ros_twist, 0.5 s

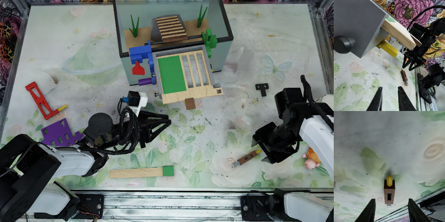R 161 -263 48, -14 22 -96, -86 -51 1, 47. L 232 21 130, 33 -94 -10, -76 -32 56, 24. Camera -1 3 844, 34 2 -94, 1 -100 -2

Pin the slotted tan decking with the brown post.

right_twist: {linear: {x: -0.006, y: 0.009, z: -0.031}, angular: {x: 0.00, y: 0.00, z: -0.01}}
right_gripper: {position: 0.046}
left_twist: {linear: {x: 0.000, y: 0.000, z: 0.000}, angular: {x: 0.00, y: 0.00, z: 0.00}}
left_gripper: {position: 0.024}
